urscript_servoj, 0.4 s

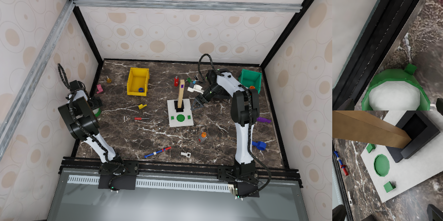R joints 17 132 107 -79 -43 -43, 350 -87 81, -36 61 -71, 66 -37 -66, 94. L joints 32 107 67 -34 1 2, 328 516 41, 24 15 -96, 52 -85 0, 93. Camera -156 48 978, 46 3 -89, 5 -100 0
servoj([0.2889, 2.3117, 1.8673, -1.3808, -0.7430, -0.7472]) # right
rq_move(0) # right
servoj([0.5539, 1.8590, 1.1659, -0.5858, 0.0097, 0.0306]) # left
rq_move(2) # left

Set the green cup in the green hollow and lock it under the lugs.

servoj([0.5549, 1.8677, 1.1512, -0.5852, 0.0116, 0.0311]) # left
rq_move(0) # left
